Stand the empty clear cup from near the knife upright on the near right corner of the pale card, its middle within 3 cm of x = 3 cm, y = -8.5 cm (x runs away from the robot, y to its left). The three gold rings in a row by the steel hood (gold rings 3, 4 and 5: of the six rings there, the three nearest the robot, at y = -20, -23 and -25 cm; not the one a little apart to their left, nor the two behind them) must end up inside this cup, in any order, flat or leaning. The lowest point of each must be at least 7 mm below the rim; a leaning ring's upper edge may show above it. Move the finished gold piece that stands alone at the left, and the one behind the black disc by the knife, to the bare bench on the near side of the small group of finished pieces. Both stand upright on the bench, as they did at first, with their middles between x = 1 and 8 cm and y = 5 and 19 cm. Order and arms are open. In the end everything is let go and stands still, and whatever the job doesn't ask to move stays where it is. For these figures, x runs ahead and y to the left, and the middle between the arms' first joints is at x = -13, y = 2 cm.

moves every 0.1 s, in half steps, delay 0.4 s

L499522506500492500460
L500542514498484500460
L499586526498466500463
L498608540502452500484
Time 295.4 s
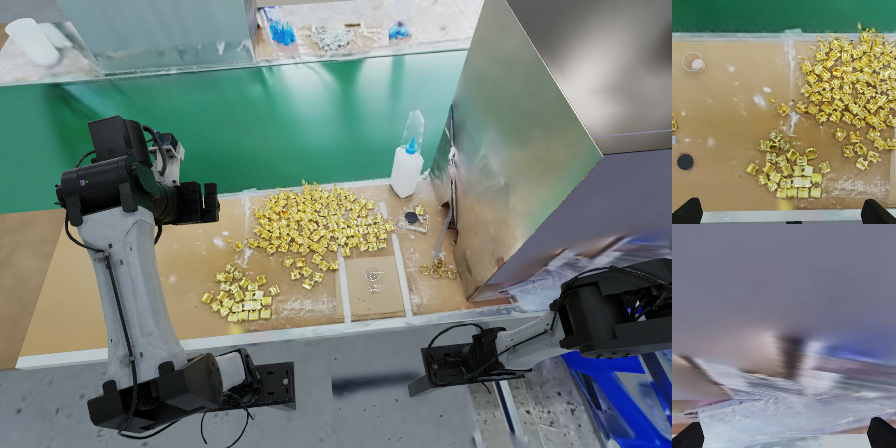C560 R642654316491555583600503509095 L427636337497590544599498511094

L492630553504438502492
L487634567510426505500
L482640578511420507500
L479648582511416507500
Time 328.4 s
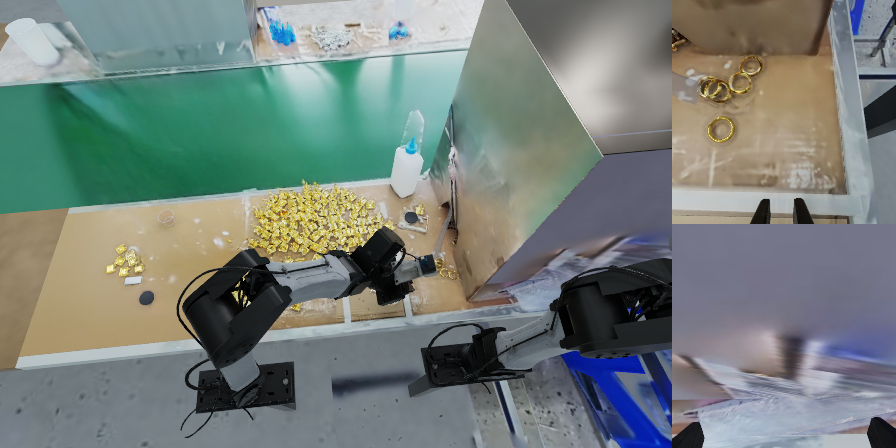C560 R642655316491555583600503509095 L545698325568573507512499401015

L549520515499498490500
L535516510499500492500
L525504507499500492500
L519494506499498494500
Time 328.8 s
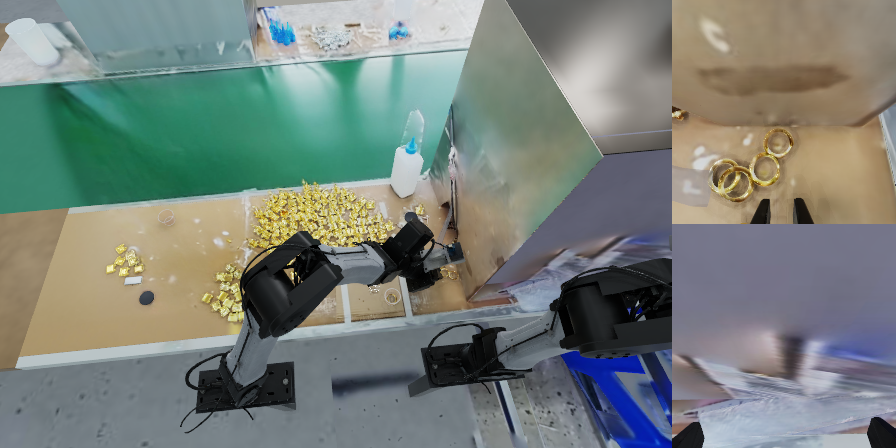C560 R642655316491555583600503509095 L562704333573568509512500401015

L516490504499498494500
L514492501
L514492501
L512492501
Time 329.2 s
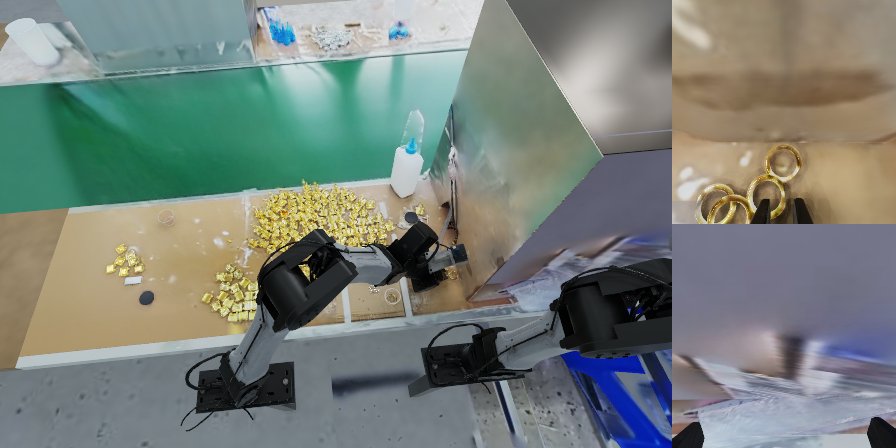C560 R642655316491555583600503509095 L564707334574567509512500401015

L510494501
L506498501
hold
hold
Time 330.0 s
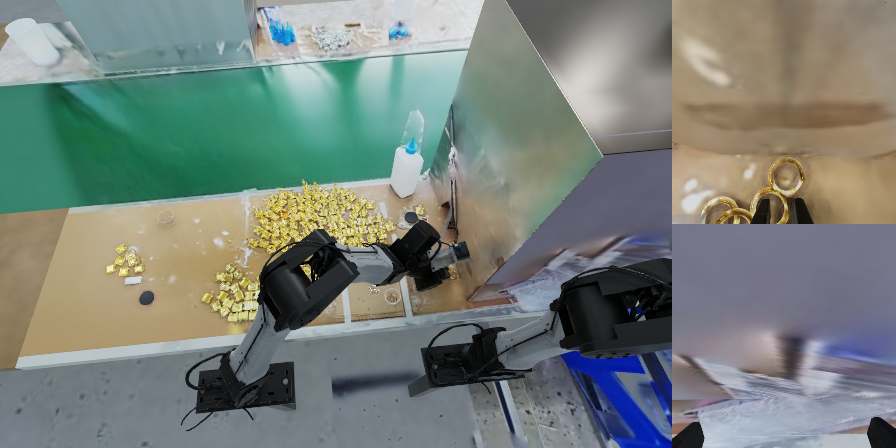C560 R642655316491555583600503509095 L566706334575566510514499401015

L504504498
L502510498498502502500
L500514498
L496516500
L494518497498500504500
L494518497
L492522497497500506500
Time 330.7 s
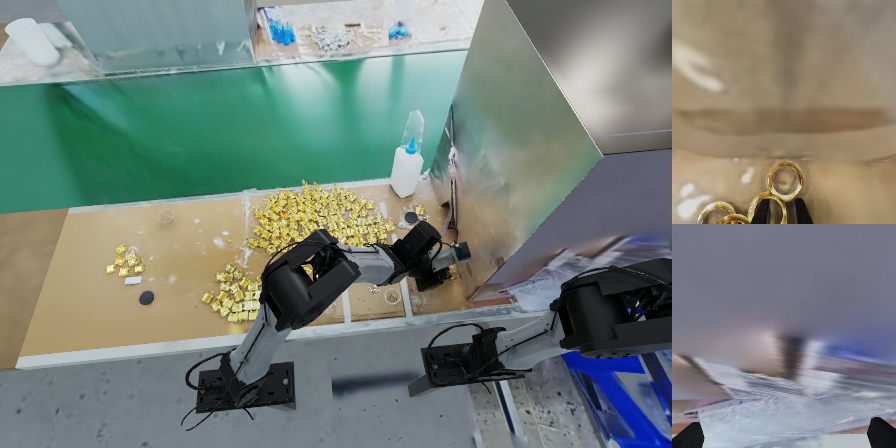C560 R642655316491555583600503509095 L567707334575566509513499401015

L492520497497500506500
L490520497497500506500
L490520497497500506500
L488520497497500506500
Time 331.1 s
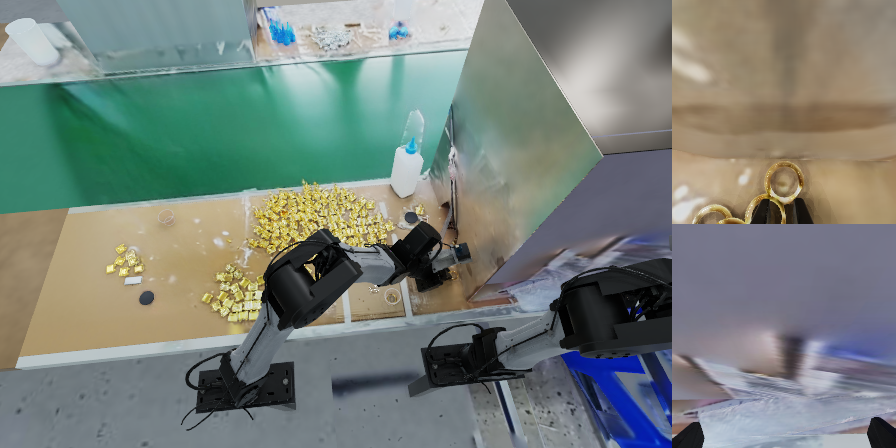C560 R642655316491555583600503509095 L567708334575566508513498401015

L488518497497500506500
L488520497497500508500
L488518497497500506500
L488518497497500506500
L490518497497500506500
L490518495497500506500
L490518495497500506500
L500500500500500500500
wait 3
L500500500500500500495
L500500500500500500495
L500500500500500500495
L498500500500500500495
L498500500500500500495
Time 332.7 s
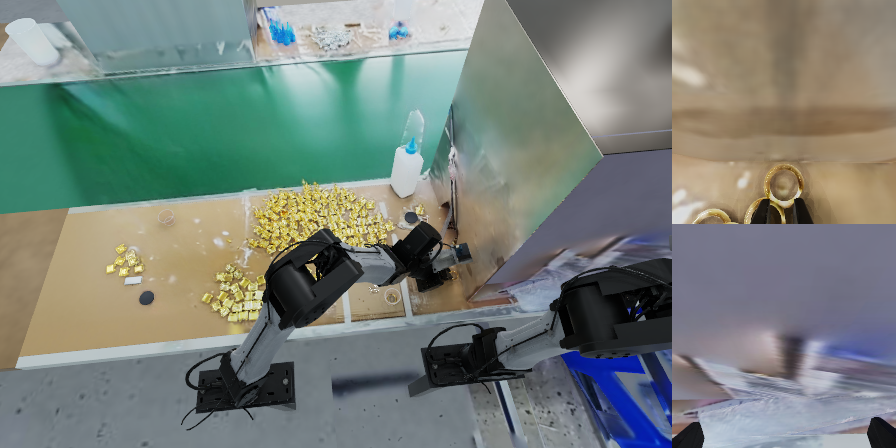C560 R642655316491555583600503509095 L567708334575565508512498401013

L498500500500500500495
L498500500500500500495
hold
hold
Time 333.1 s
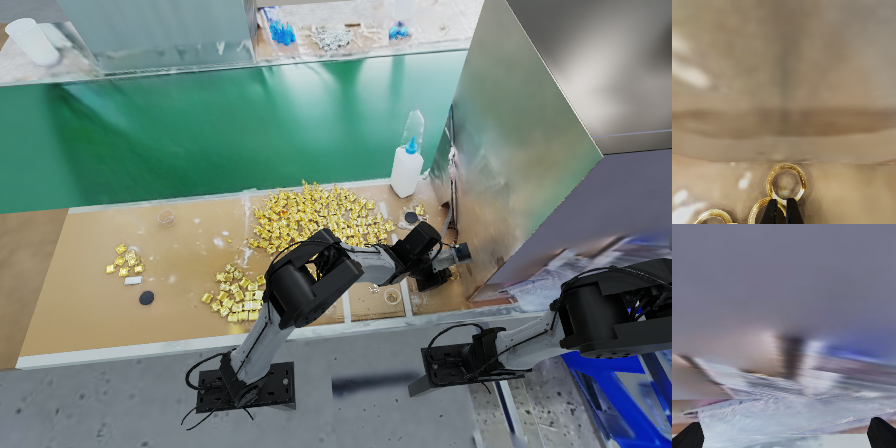C560 R642655316491555583600503509095 L567708334575565508512498401006

L500502500500500502508
L500502500
L500482500502500498500
L500464502
L483428492500500500500
L465392484500498504500
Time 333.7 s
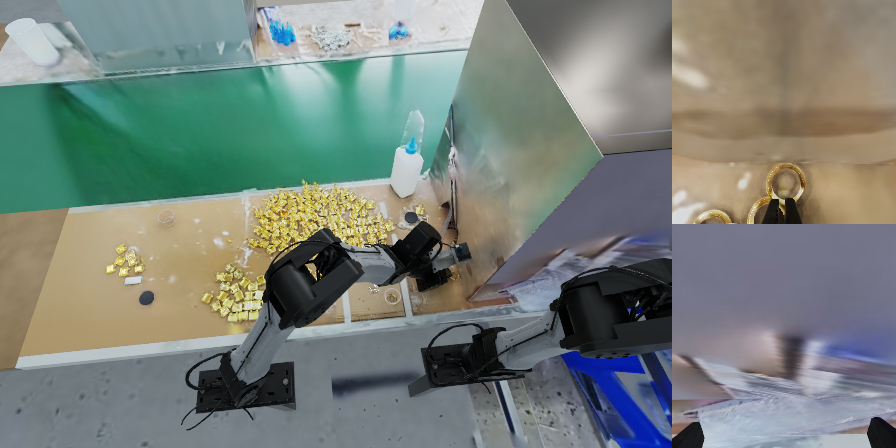C560 R642655316491555583600503509095 L567708334576565508512498401005

L427384466
L406376458505500494500
L386400454507500491500
L382424457509500489500
L394446460509500487500
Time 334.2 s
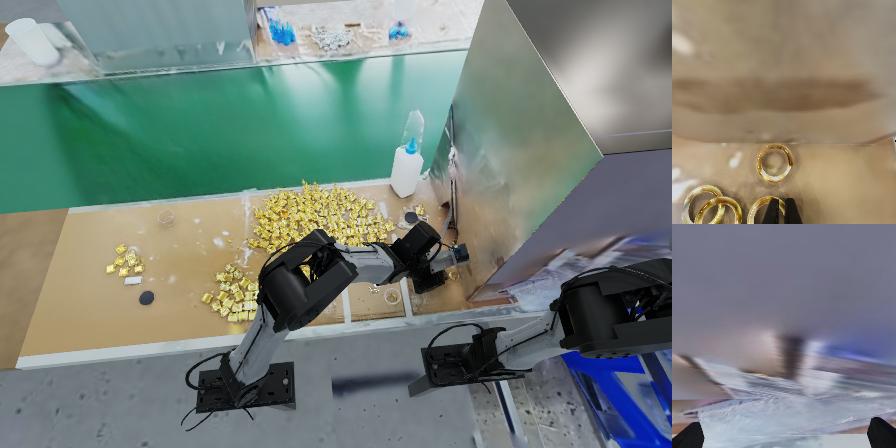C560 R642655316491555583600503509095 L562704330571570505512494401005

L410458462510502485500
L444460478512504481500
L471460491514504479500
L501452508516504478500
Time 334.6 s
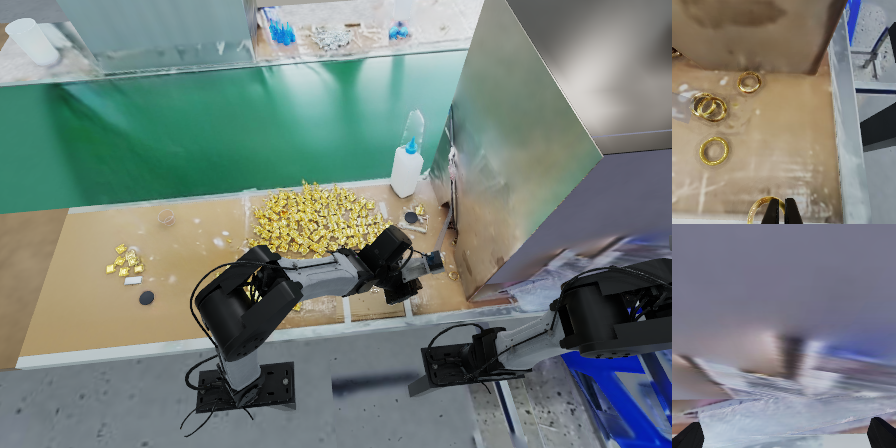C560 R642655316491555583600503509095 L539698320568573505514493401005

L514446516516504478500
L520444518514502479500
L520446518514502481500
L520446516514502481500
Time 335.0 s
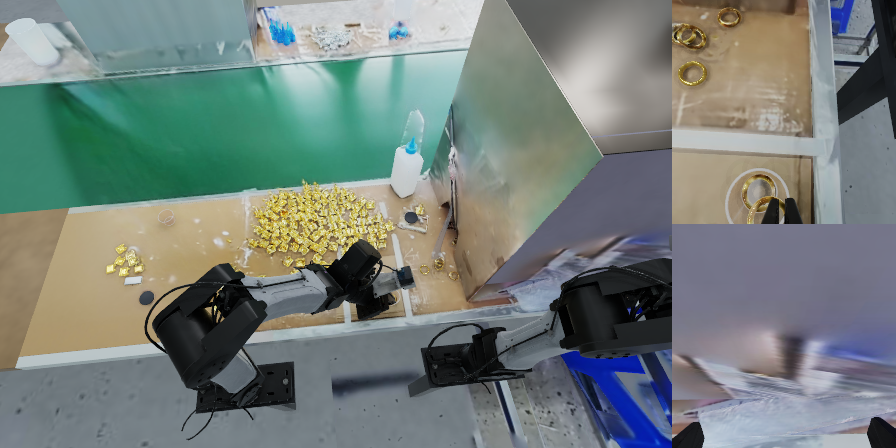C560 R642655316491555583600503509095 L529700314568573504514492401005

L520446516514502481500
L518450516512502483500
L515462514509500487500
L509480509505500492500
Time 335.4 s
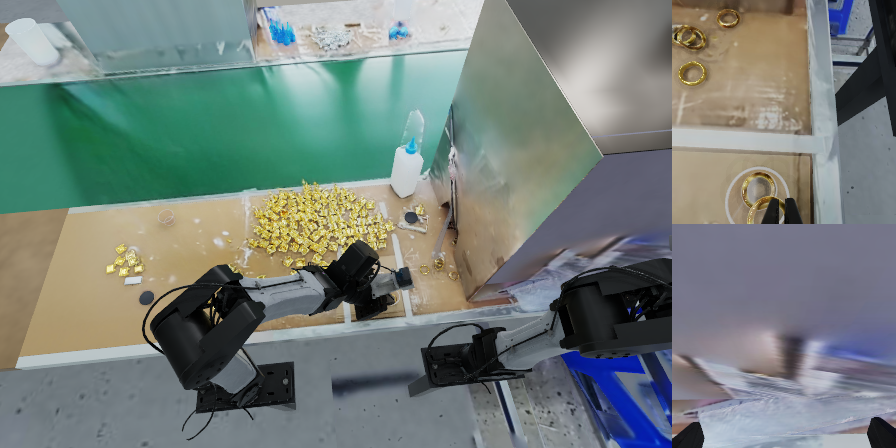C560 R642655316491555583600503509095 L529700315569573504513493401005

L506492505
L504496502
hold
hold
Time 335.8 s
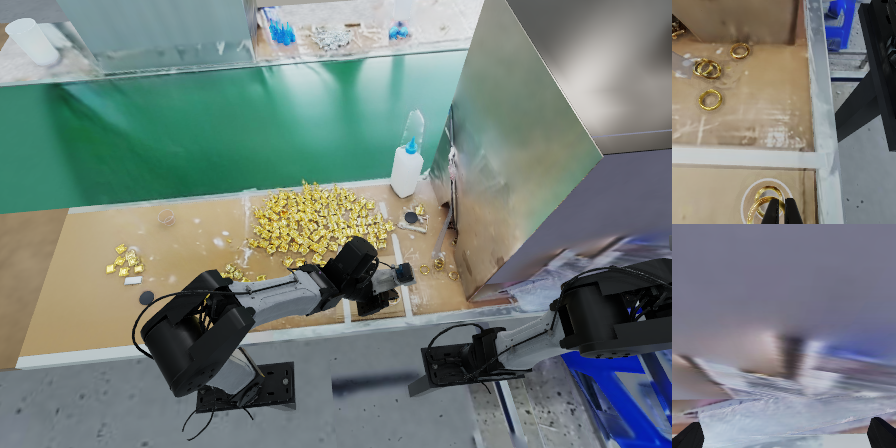C560 R642655316491555583600503509095 L531694317574567507512497401005

hold
L504506504502500496500
L505516507507500493500
L502528502502500496500
L494546495498500504500
L489554491493500509500
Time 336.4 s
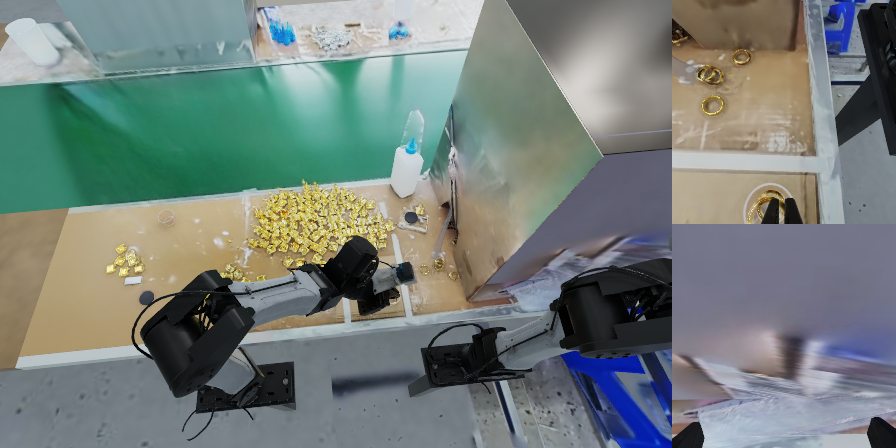C560 R642655316491555583600503509095 L531693317574566507512498401005

L487550489491500511500
L487542489493500509500
L487536489493500507500
L487534489493500507500
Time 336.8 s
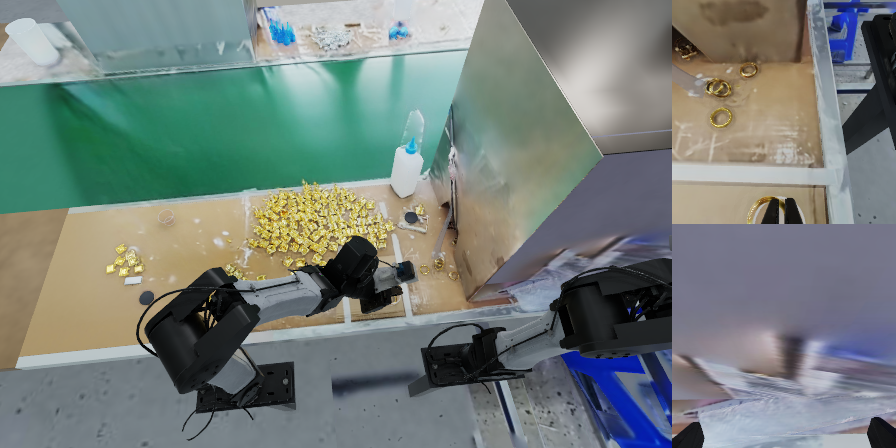C560 R642655316491555583600503509095 L533694318577563509512500401005

L487534489493500507500
L485534488493500509500
L485536488493500509500
L487530491493500507500
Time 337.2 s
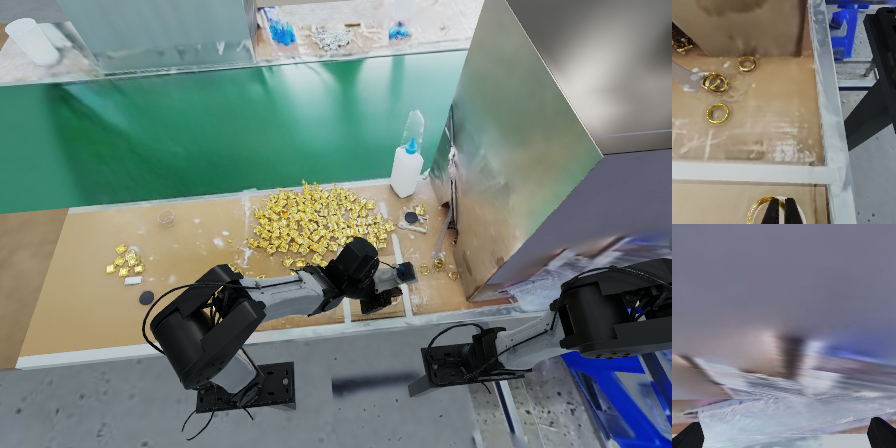C560 R642655316491555583600503509095 L533695318577564509512500401005

L491520493495500506500
L496508498
hold
hold
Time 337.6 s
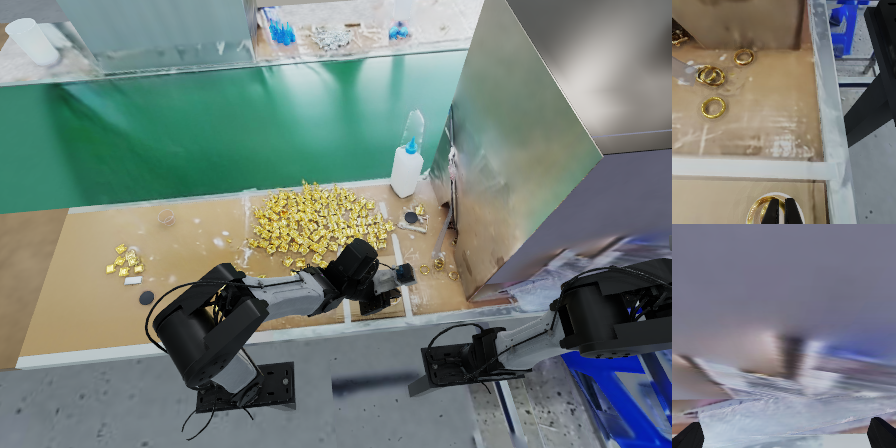C560 R642655316491555583600503509095 L532698317575566508512498401005

L498500498500500500524
L498500498500500500524
L498500498500500500514
hold
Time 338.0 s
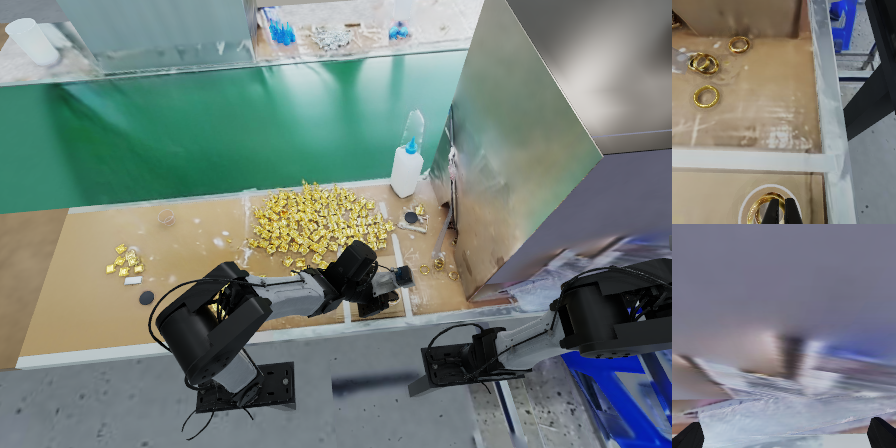C560 R642655316491555583600503509095 L531699317574567507512497401005

hold
hold
hold
hold
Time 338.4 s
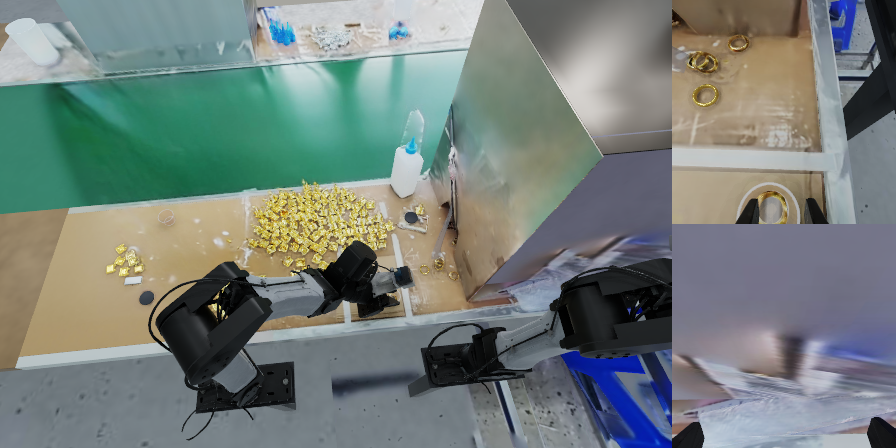C560 R642655316491555583600503509095 L531699317574567507512497401028

L513484505502498496500
L525470511503498494500
L563468527503494490500
L598466545504492484500
L634480561504488480500
L650494568504484478500
L651502571505482476500
L649500572507482475500
L618508561506484479500
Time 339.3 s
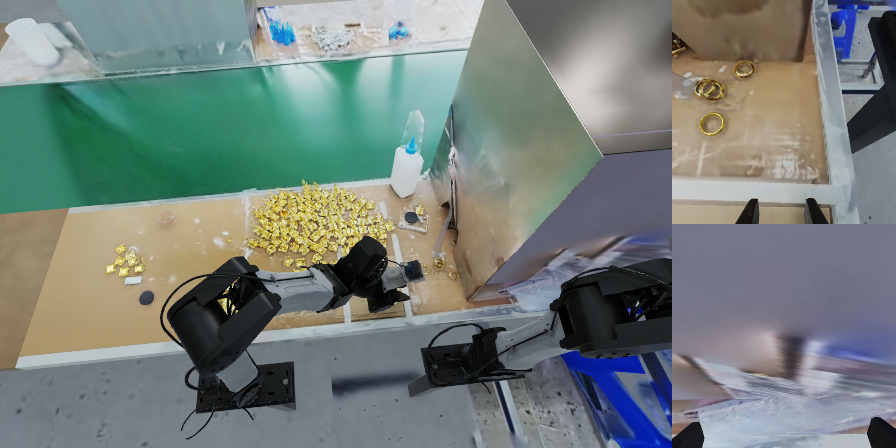C560 R642655316491555583600503509095 L542697321577563508512497401028

L589518550506488483500
L557520532505490488500
L542520525503492492500
L531504515503494492500
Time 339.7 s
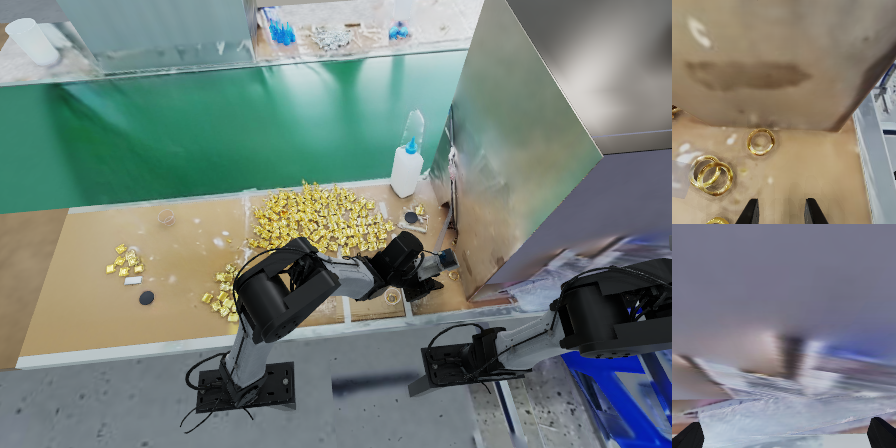C560 R642655316491555583600503509095 L563702330581557512517497401028

L527492513503496492500
L521486510505496492500
L519488510503496494500
L517490508503496494500
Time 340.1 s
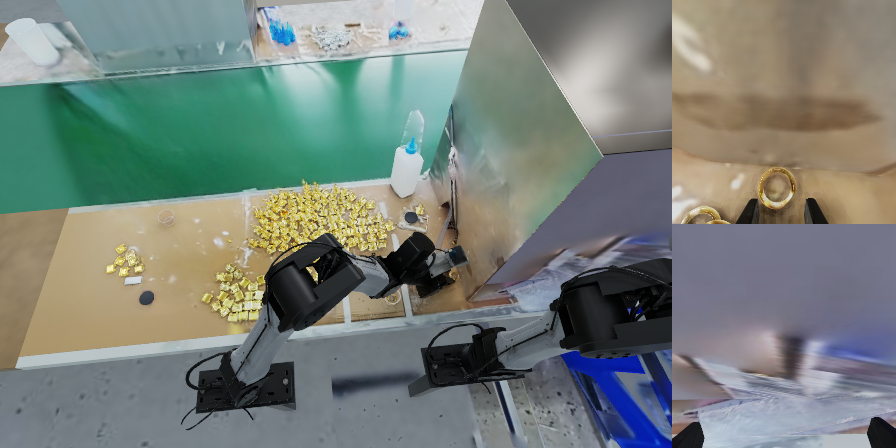C560 R642655316491555583600503509095 L568707333582556514519497402028

L517492508503496494500
L515494508502496496500
L510498505
L504502502
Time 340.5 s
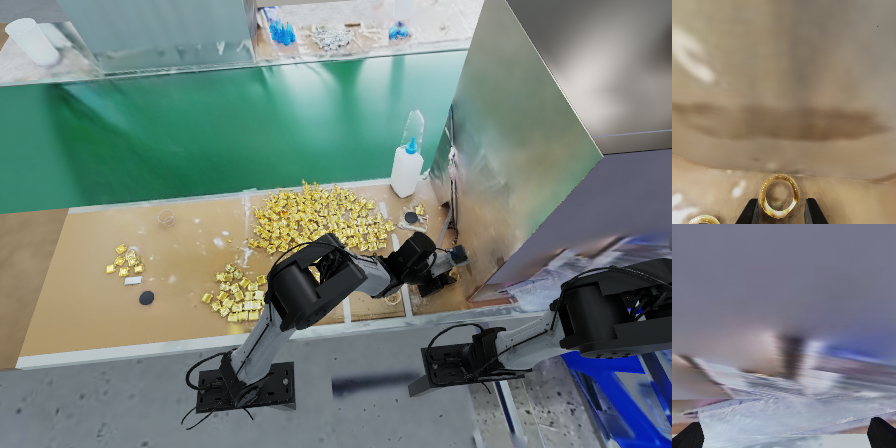C560 R642655316491555583600503509095 L569706334582555515519497402028

hold
hold
hold
hold
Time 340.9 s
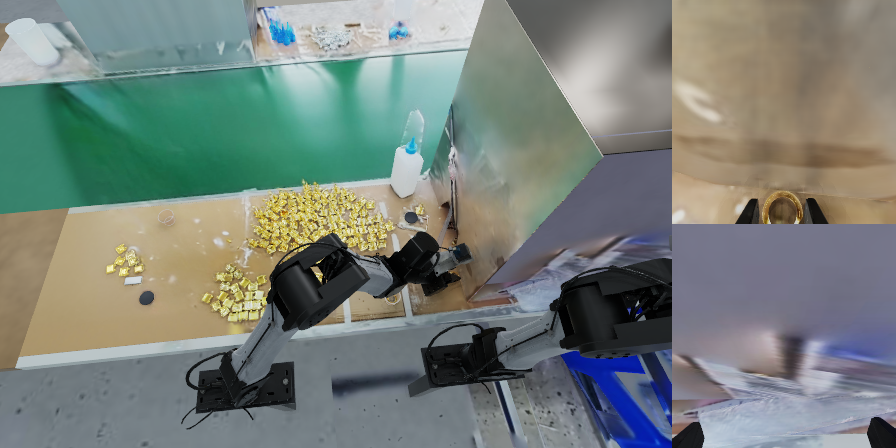C560 R642655316491555583600503509095 L571705334583553517521498402028

hold
L502502498500500498500
L504504496
L502510496
L500514498
L498514500498500500500
L496516500
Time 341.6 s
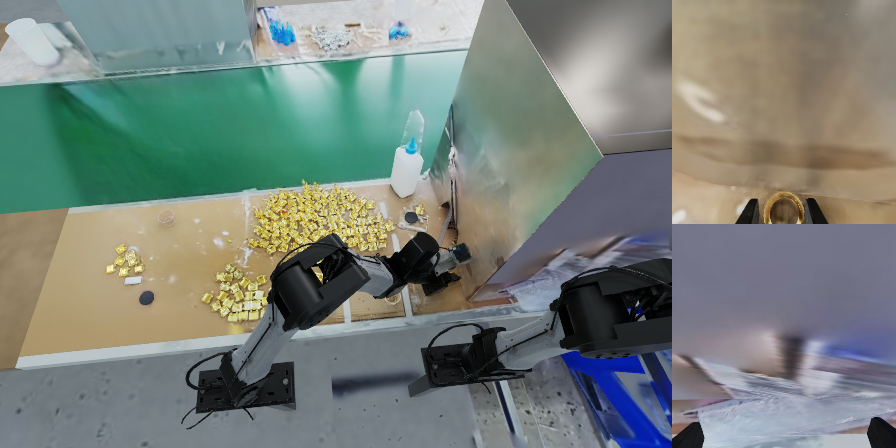C560 R642655316491555583600503509095 L571706334583553517521498402028

L494516499498500502500
L492518497
L492518497
L490518497495500506500
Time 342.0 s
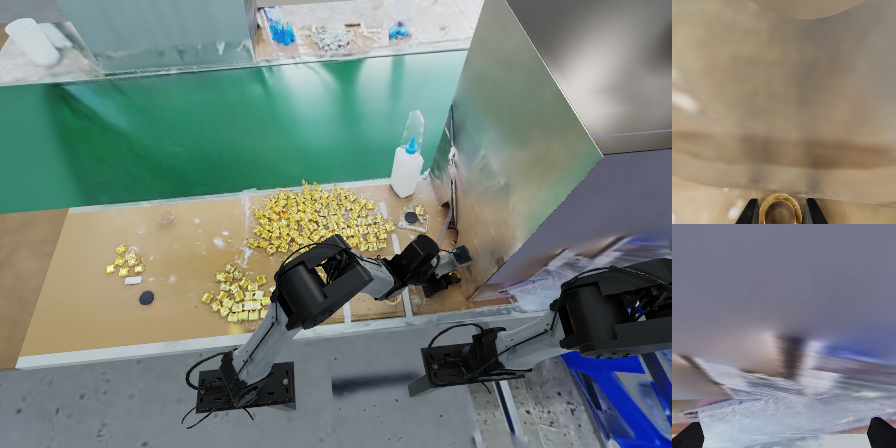C560 R642655316491555583600503509095 L572708334583552517521498402028

L490518497495500506500
L490518497495500506500
L490518497495500506500
L490518497495500506500
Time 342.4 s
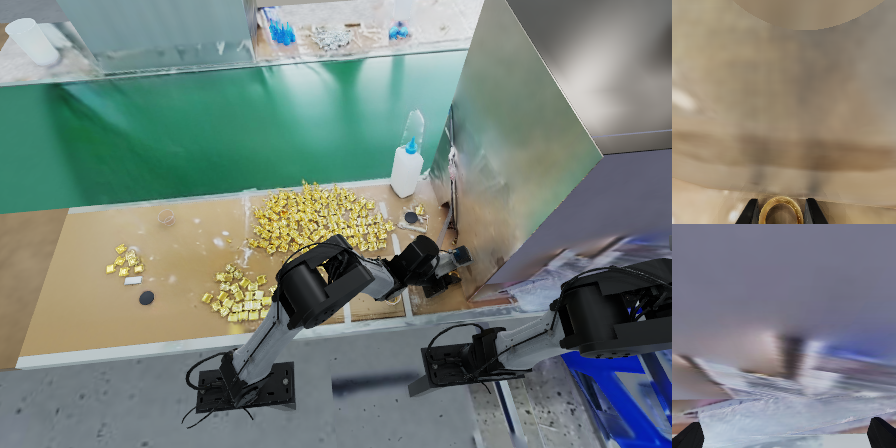C560 R642655316491555583600503509095 L572708334584552517521498402028

L490518495495500506500
L492518495495500506500
L493516493495500506500
L492516495495500506500
L500500500500500500500
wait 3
L500500500500500500495
L500500500500500500495
L500500500500500500495
L500500498500500500495
L500500500500500500495
L500500500500500500495
L500500500500500500495
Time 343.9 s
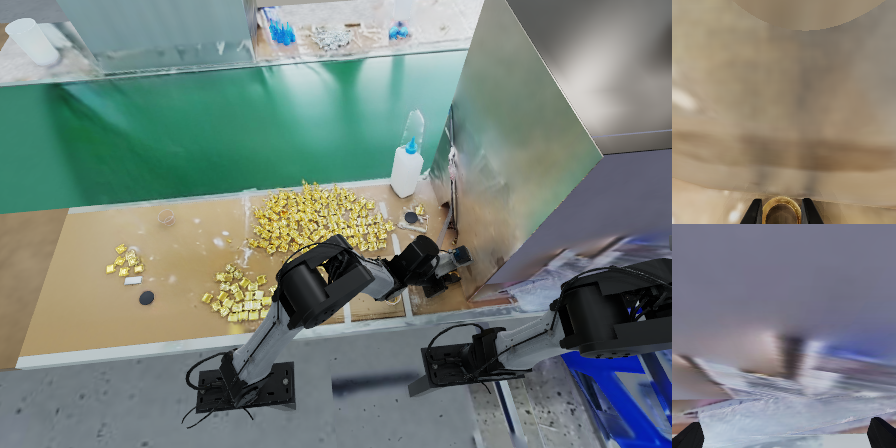C560 R642655316491555583600503509095 L572708334584551517521498402023

L500500500500500500495
L500500500500500500508
hold
L500480500502500498500
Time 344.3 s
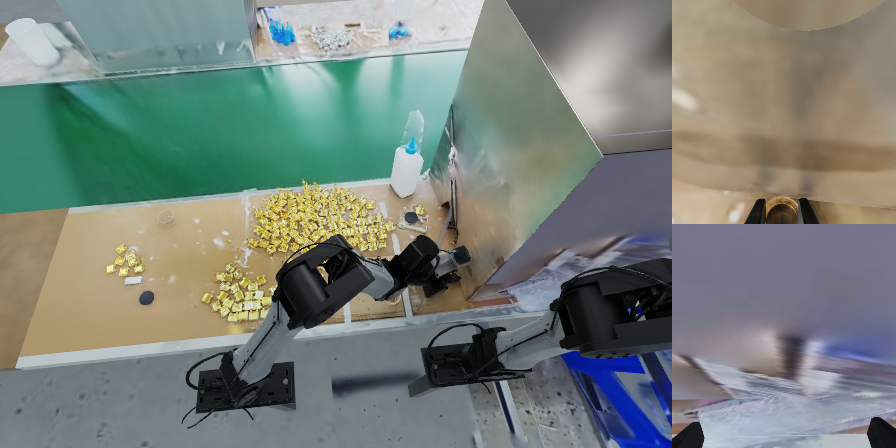C560 R642655316491555583600503509095 L572708334584551517521498402020

L498460500502500496500
L477422493500500500500
L455386485498500504500
L415380467
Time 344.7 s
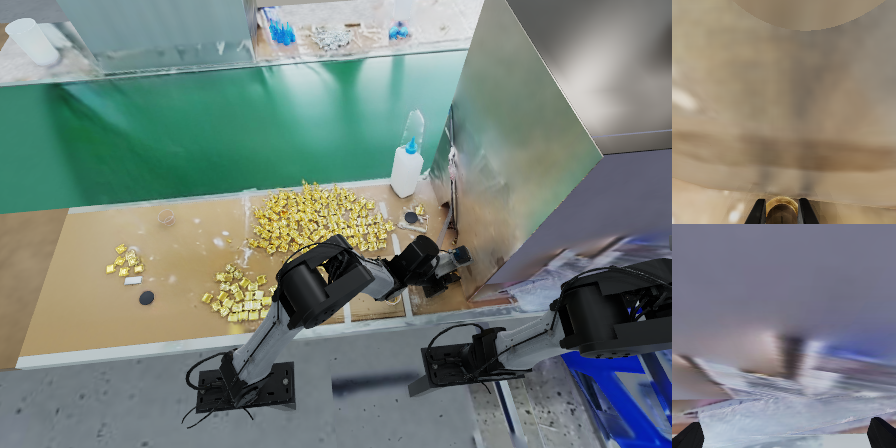C560 R642655316491555583600503509095 L572708334584551517521498402020

L391380464505502492500
L368414460507502491500
L362442459507502491500
L376456461511504489500
L393458464514506485500
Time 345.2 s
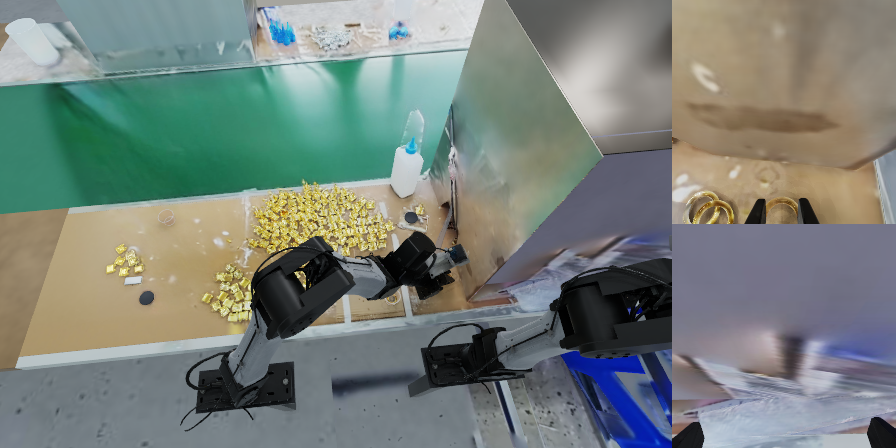C560 R642655316491555583600503509095 L560698328581557515522495403020

L430458476516508484500
L459460488518508482500
L492454501520508480500
L505450507520506480500
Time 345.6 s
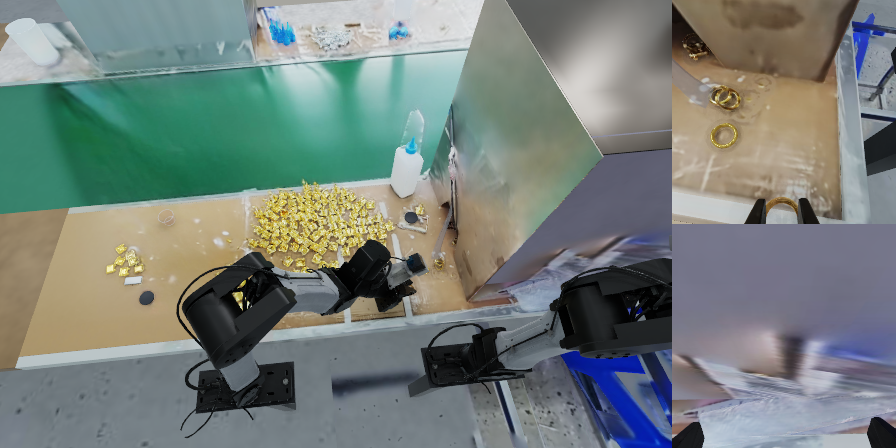C560 R642655316491555583600503509095 L536698320578561514524491403020

L513444511520506480500
L515444514520504482500
L513448513518504484500
L511448513518504484500
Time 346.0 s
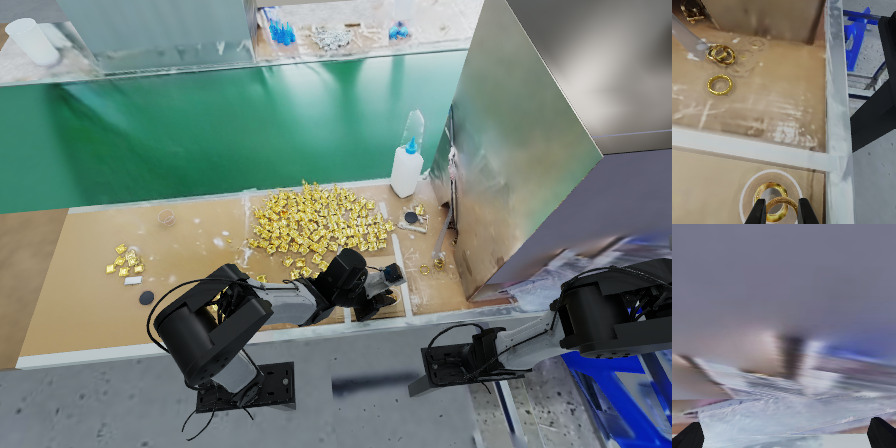C560 R642655316491555583600503509095 L529700317579560513523491403020

L511454511516502486500
L507470507511502489500
L504490502504502496500
hold
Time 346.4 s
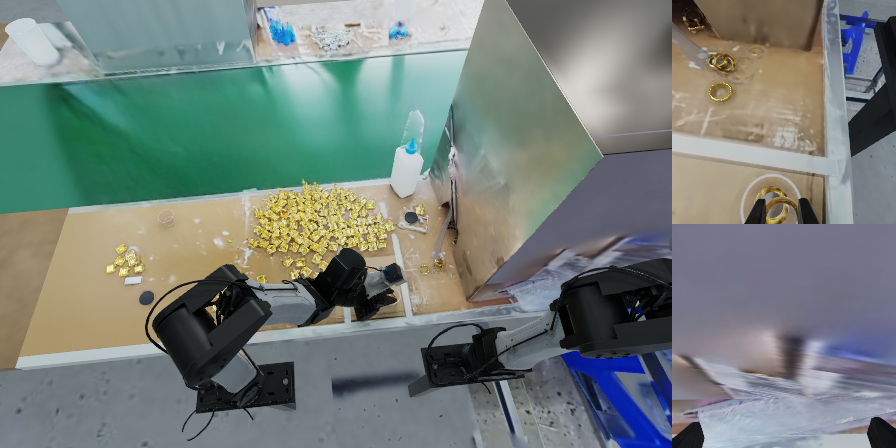C560 R642655316491555583600503509095 L530697318581557514522493403020

L498504500
L498504500
L498504500
L498504500
